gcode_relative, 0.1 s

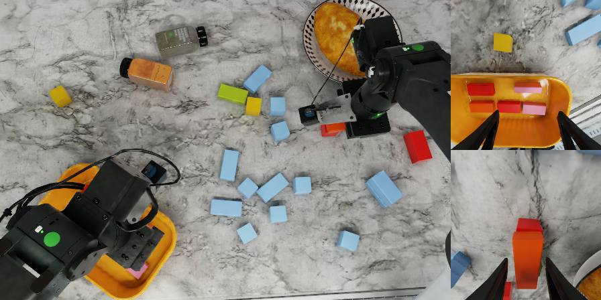R 378 -259 44, 2 0 -100, 100 8 2, 47. L 197 149 107, 12 -10 -99, -61 -79 1, 76. Camera 152 -3 749, 25 -1 -97, -6 -100 0

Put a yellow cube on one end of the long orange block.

T1 G91 G1 X-2.8 Y1.7 Z13.3 A0.0 B-0.4 C-0.1 S47.6
T2 G91 G1 X0.0 Y0.0 Z0.0 A0.0 B0.0 C0.0 S76.7
